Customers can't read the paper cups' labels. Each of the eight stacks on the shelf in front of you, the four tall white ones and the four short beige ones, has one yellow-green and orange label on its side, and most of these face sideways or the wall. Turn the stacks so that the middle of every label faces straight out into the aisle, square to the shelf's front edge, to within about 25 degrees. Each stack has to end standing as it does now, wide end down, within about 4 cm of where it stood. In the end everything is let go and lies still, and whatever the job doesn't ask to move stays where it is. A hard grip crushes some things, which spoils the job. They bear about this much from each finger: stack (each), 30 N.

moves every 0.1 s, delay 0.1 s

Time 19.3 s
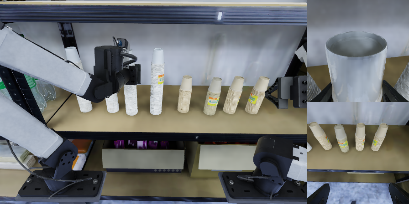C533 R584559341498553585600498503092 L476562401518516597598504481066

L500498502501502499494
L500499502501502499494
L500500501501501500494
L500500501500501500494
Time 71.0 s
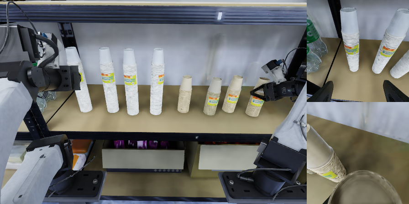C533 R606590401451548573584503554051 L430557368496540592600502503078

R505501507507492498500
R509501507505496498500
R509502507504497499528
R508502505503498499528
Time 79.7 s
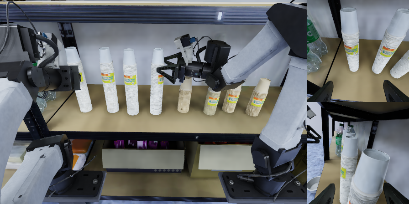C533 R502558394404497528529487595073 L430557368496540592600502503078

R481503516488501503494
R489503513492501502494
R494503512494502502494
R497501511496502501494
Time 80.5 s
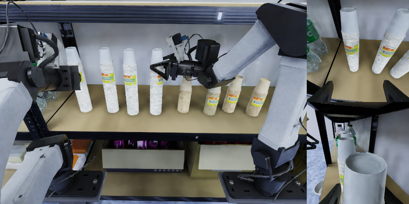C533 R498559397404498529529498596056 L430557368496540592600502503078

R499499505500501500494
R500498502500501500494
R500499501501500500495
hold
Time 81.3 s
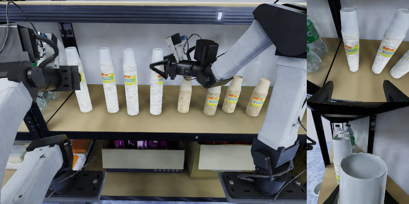C533 R497559399406498534534499594051 L430557368496540592600502503078

R508494511501524501500
R512494509501528501500
R514494507501530501500
R516494506501530501500
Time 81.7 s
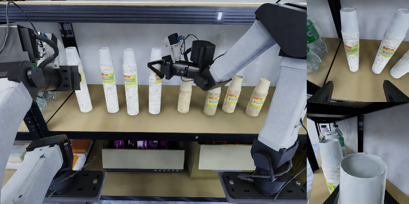C533 R496559402415498552552500585051 L430557368496540592600502503078

R517494506501530501500
R519495505501531501500
R520495504501531500500
R521496503501531500500
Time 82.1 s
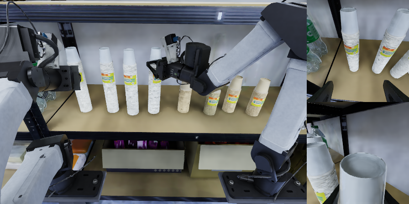C533 R497559403431498572572500569051 L430557368496540592600502503078

R523495503501531501500
R523496502501531500500
R523496502501531500500
R522496502501531500500
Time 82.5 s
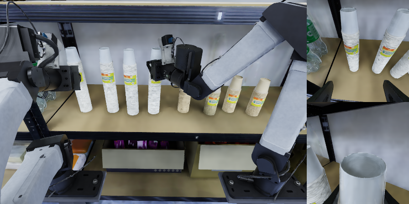C533 R499559403453498588588501547051 L430557368496540592600502503078

R521496503500531500500
R518496504500530500500
R518497502500530500500
R516499501500528500500
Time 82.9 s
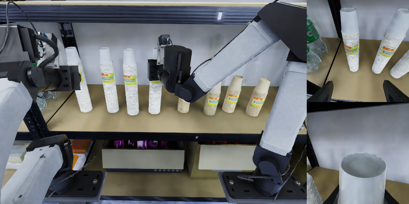C533 R501558404478498598598501522051 L430557368496540592600502503078

R514501500500526500500
R511502500500522500500
R509502499500518500500
R506500499500511500500
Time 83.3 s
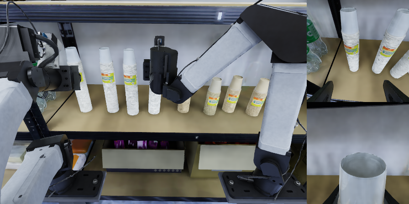C533 R503559404500498600600501500051 L430557368496540592600502503078

R503501499500506499500
R502500500500503499528
R501500500500502499528
R501501500500501499514
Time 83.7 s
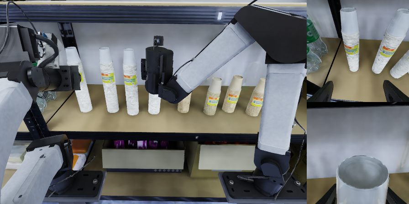C533 R503558404505498600600502495078 L430557368496540592600502503078

R501502500
R500502500
R500502499
R500502500
hold
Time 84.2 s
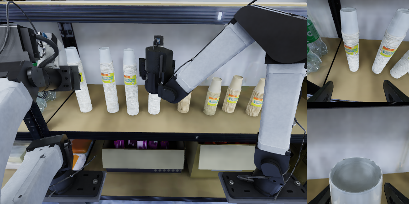C533 R503558404506498600600502494078 L430557368496540592600502503078

hold
hold
hold
hold
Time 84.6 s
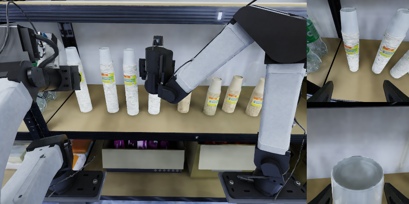C533 R503559404506498600600501494078 L430557368496540592600502503078

R500503493499499499500
R501505486498499499500
R502508473496497498500
R505510462495496498500
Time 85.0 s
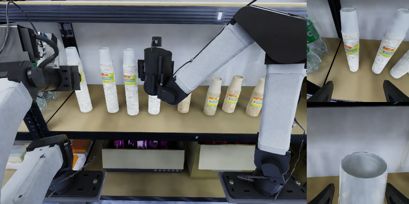C533 R502562401503500600600496497078 L430557368496540592600502503078

R508500469497498502500
R512497469498496505500
R517502467497494504500
R516504468497494504500
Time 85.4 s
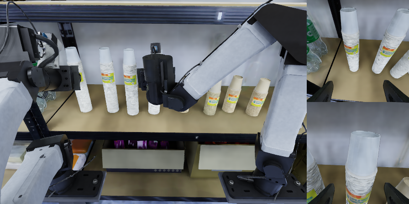C533 R503564389497505600600493504078 L430557368496540592600502503078

R522505473496492504500
R529509476495491504500
R524508482496492504500
R523509491496491505500
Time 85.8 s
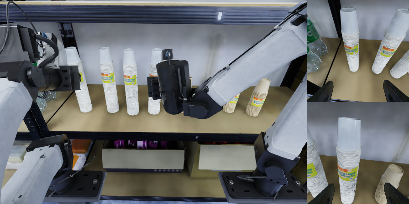C533 R511566381491509599599493510078 L430557368496540592600502503078

R528516498494490503500
R525515500494492502500
R524513506495492504500
R523515510494492504500
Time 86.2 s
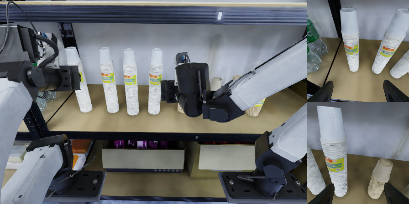C533 R519570382484513598598494517078 L430557368496540592600502503078

R522516510495493503500
R516513509496494503500
R513512508496495502500
R513510508496497501500
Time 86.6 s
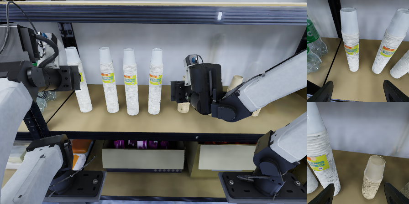C533 R527574386483518597598497518078 L430557368496540592600502503078

R512508506497497501500
R510508504498498501500
R509508503
R508507502498498500500
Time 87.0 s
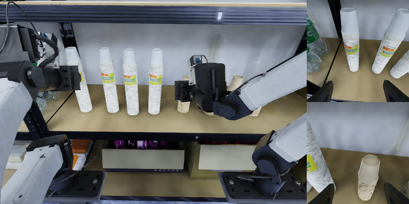C533 R530575389483519597598498518078 L430557368496540592600502503078

R509509502497499499500
R509510502497499499500
R509511502497499499500
R507510501
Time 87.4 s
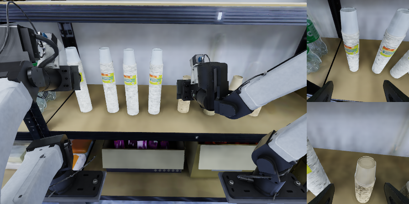C533 R532575391483519597598498517078 L430557368496540592600502503078

R505510499
R503509498
R503508497
R504508497
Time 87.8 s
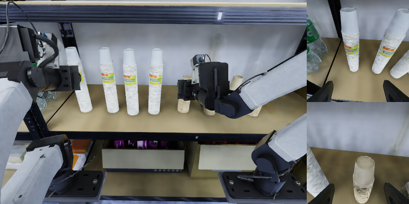C533 R532576392483520596598498518078 L430557368496540592600502503078

R504508497
R503505498
R501502499
R501499499
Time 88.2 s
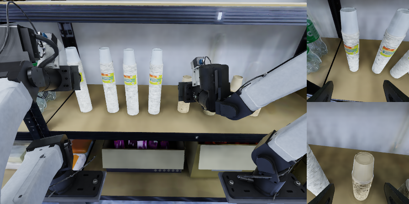C533 R533578391482522596598498519078 L430557368496540592600502503078

hold
hold
hold
hold
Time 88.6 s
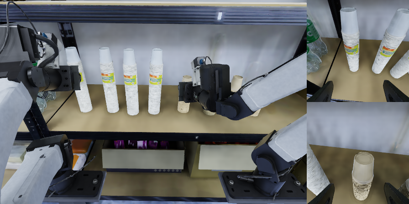C533 R533578391482522596598498519078 L430557368496540592600502503078

hold
R497501506499496501500
R494501511498492502500
R491502523497491502500
R487502532496490502500
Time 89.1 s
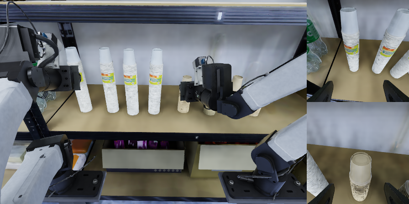C533 R535580393480525595598499521078 L430557368496540592600502503078

R486503537498492502495
R487505536500495502495
R489518527498496500494
R493528519495497498494
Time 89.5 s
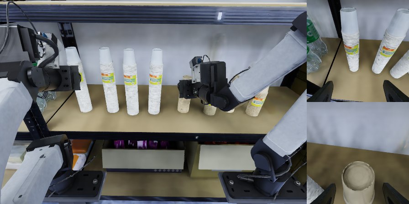C533 R534586404476530592597501525070 L430557368496540592600502503078

R494518512497498498494
R494505509500498500494
R493493509502499501494
R494493508502499501494
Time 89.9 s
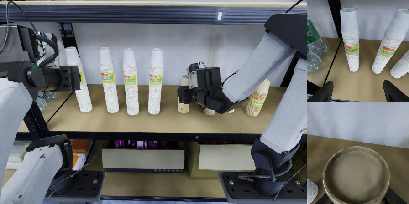C533 R533591405475533591597500526062 L430557368496540592600502503078

R494494508502499501494
R495495507502499501494
R496496506501499500494
R498498504501500500494
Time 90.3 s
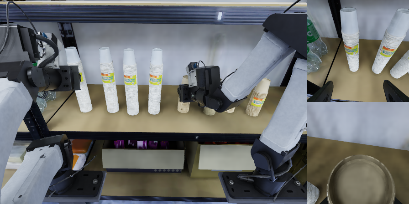C533 R532590406474532591596500527053 L430557368496540592600502503078

R499499502500500500494
R500501500500500500495
hold
hold
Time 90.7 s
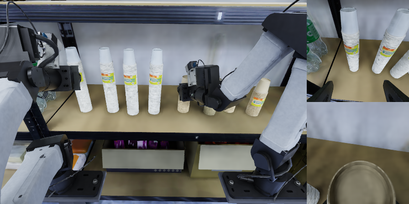C533 R532589407474531592596500527050 L430557368496540592600502503078

R505500499498506499507
R510500499496511498500
R513493497497518499500
R517486494500525500500
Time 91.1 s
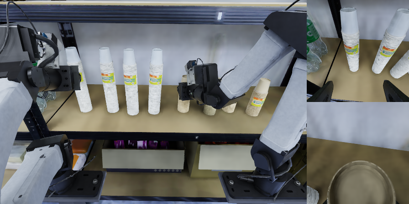C533 R532589407479535591597499523050 L430557368496540592600502503078

R516484491503529501500
R515482489505531503500
R514483486506531504500
R513484484506531504500
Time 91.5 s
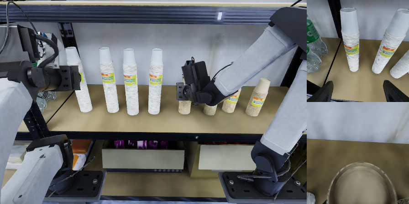C533 R534589403504539592600495497050 L430557368496540592600502503078

R512485483507531504500
R510485482508531505500
R508485483509529505500
R505484484511527506500
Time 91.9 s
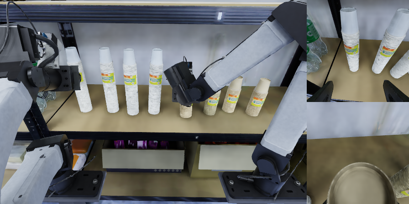C533 R535589397525541588597490477050 L430557368496540592600502503078

R503483487513524507500
R501482490514522509500
R501482492515520509500
R499482494515519509500
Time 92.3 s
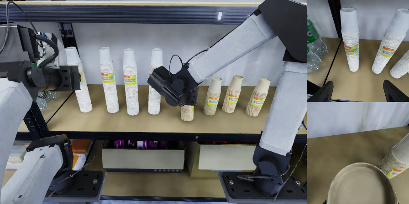C533 R536588393543540581590487458050 L430557368496540592600502503078

R498483495515517509500
R496484496516516509500
R494486498516515509500
R493490500516514508500
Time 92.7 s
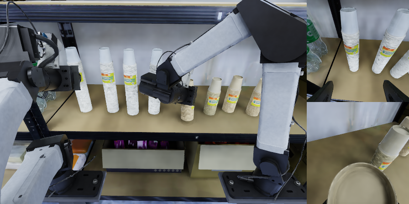C533 R537586390556539573581488443050 L430557368496540592600502503078

R491495503516512509500
R490499504515509508500
R491499504513506506500
R493499502510502504500
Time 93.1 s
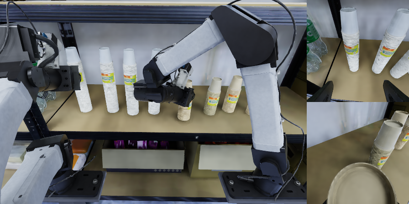C533 R535588391563537568574497433050 L430557368496540592600502503078

R495500502508500502500
R495501502506499500500
R495503501505499499500
R495503501504498499500
